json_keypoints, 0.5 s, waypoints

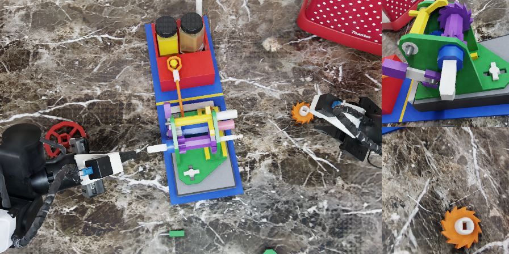R 308 -252 72, 43 58 -69, 89 -40 22, 24. L 234 116 104, 35 -88 -31, -89 -22 -39, 0. Camera 1 -2 853, 36 1 -93, 0 -100 -1
{"right": {"points": [255.9, -320.9, 155.3, 287.9, -242.7, 67.2, 327.2, -260.6, 76.8]}, "left": {"points": [191.8, 221.9, 140.8, 225.2, 113.7, 100.0, 243.1, 118.1, 107.7]}}

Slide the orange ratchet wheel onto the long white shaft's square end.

{"right": {"points": [257.1, -324.2, 157.9, 292.5, -251.4, 66.5, 331.8, -270.1, 77.9]}, "left": {"points": [192.2, 222.1, 140.9, 225.8, 113.8, 100.4, 243.7, 118.3, 108.2]}}
